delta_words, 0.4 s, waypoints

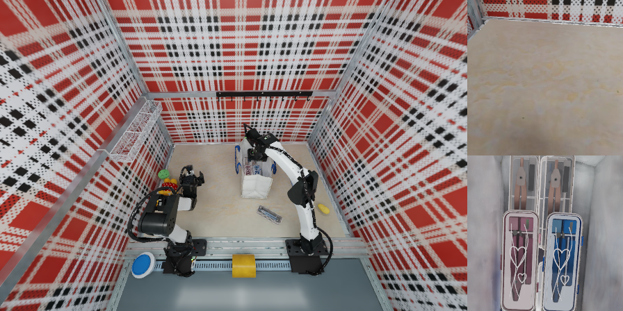R 122 688 548, -2 93 37, 100 1 1, 58. L -265 787 509, -20 32 93, 98 3 20, 91. Camera 895, -1 77 64, 100 1 0

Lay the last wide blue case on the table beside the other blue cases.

R right 22 down 115 away 3 tipaway 1 cw 3 tipright 1 close 1 L tipaway 0
